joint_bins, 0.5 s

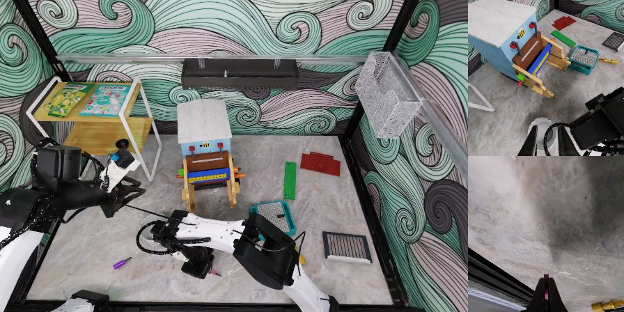R joints 67 126 96 -77 -1 -1, 136 15 45, -11 -26 -96, 92 -38 0, 4. L joints -9 59 76 -62 30 30, 238 174 332, 52 -60 -61, -78 -62 -6, 21. Camera -124 -68 885, 65 1 -76, 1 -100 0

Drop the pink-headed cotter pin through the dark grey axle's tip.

126 123 125 132 130 128 0 127 133 131 129 131 132 57
